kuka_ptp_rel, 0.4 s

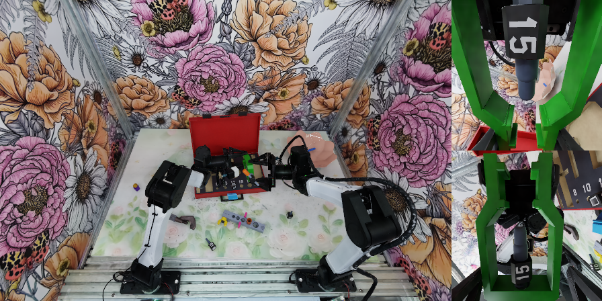R joints 14 96 50 23 -66 89, 339 -61 196, 13 98 -16, -36 -10 -93, 92. L joints -23 133 73 67 60 61, 429 -39 164, 11 -99 6, -35 -10 -93, 52. Camera -137 54 881, 65 -1 -76, -1 -100 1

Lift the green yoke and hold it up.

R: PTP_REL {A1 0.03, A2 0.04, A3 0.01, A4 0.05, A5 0.01, A6 0.02}
R: GRIP(91.8)
L: GRIP(10.7)
